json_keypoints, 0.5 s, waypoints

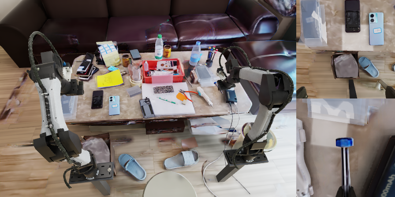R 429 -403 80, 37 3 -93, 13 -99 2, 8. L 270 445 313, 45 1 -89, 0 -100 -1, 93. Camera -296 152 901, 64 -7 -76, -10 -99 0
{"right": {"points": [384.1, -406.6, 191.2, 427.0, -389.2, 79.7, 430.7, -416.8, 80.2]}, "left": {"points": [215.7, 443.9, 420.1, 270.0, 388.4, 312.6, 269.7, 501.6, 313.5]}}

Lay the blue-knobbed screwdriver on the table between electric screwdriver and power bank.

{"right": {"points": [389.4, -410.1, 141.3, 429.9, -392.7, 29.2, 433.2, -412.4, 29.1]}, "left": {"points": [215.7, 443.9, 420.2, 270.1, 388.4, 312.6, 269.7, 501.6, 313.6]}}
